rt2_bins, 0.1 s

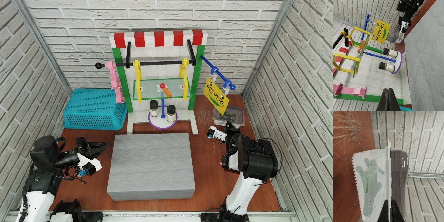R 427 -382 118, 99 -11 -13, 13 -2 99, 5. L 212 167 286, 48 -86 -14, -41 -9 -91, 0. Camera -115 -57 903, 62 0 -78, 0 -100 1

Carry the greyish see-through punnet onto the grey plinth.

0 119 131 130 129 135 127 248 121 123 124 137 118 124 255
